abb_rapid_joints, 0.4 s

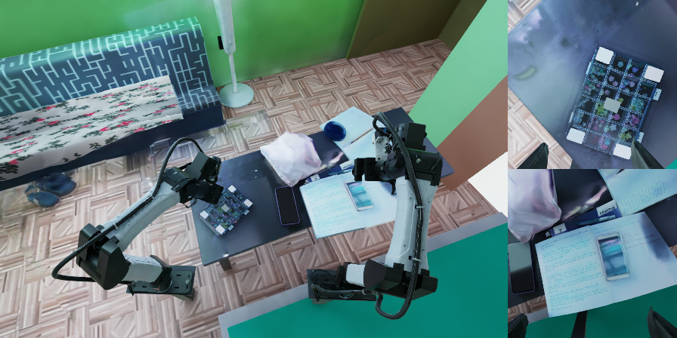R joints -12 78 99 -84 -6 -11, 277 -349 310, 47 1 -88, 2 -100 0, 92. L joints -32 80 65 -53 -4 -10, 275 152 157, 37 -15 -92, -37 -93 0, 63. Camera -142 -20 993, 52 2 -85, 3 -100 -1
T_ROB_R: MoveAbsJ [-12.1,77.8,99.2,-84.5,-6.0,-11.3], vmax, fine, tool0;
T_ROB_R: g_MoveTo 91.8;
T_ROB_L: MoveAbsJ [-32.3,79.5,65.4,-53.4,-4.0,-9.7], vmax, fine, tool0;
T_ROB_L: g_MoveTo 62.6;

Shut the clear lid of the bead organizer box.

T_ROB_L: MoveAbsJ [-32.3,79.6,65.7,-53.1,-3.9,-9.5], vmax, fine, tool0;
T_ROB_L: g_MoveTo 63.5;
